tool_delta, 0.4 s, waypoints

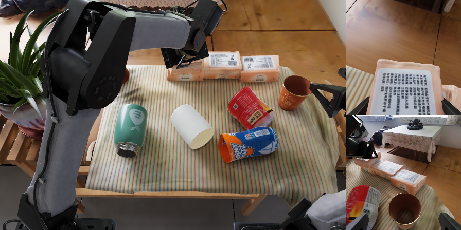R 347 399 383, -48 26 84, 87 1 49, 92. L 18 488 586, -12 72 69, 96 -10 27, 80. Camera 562, -1 81 59, 100 2 0

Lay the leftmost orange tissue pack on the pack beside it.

R500500500500500500499 L504506495496503498496
